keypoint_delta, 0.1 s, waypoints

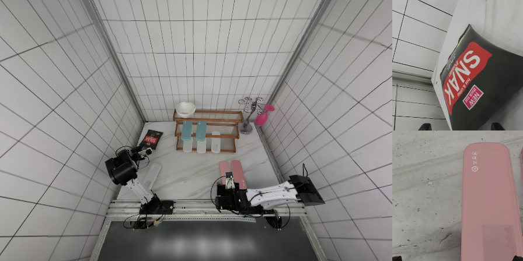R 180 807 245, -9 67 74, 100 4 9, 86. L -408 811 519, 22 30 93, 36 86 -37, 46. Camera 889, 0 76 65, 100 0 0

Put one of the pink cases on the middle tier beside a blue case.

R524506466512513498522503489 L495504500498511495513498500
